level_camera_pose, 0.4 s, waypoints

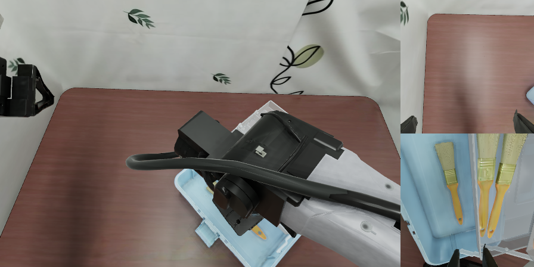R 91 430 105, 19 97 16, 78 -25 58, 20. L -269 276 214, 1 89 46, 100 0 -1, 92. Camera 573, 0 87 49, 100 0 0
R523607276519597516578475558020 L433569304501589546600500499092

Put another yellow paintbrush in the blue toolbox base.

R532609287503600502584497554020
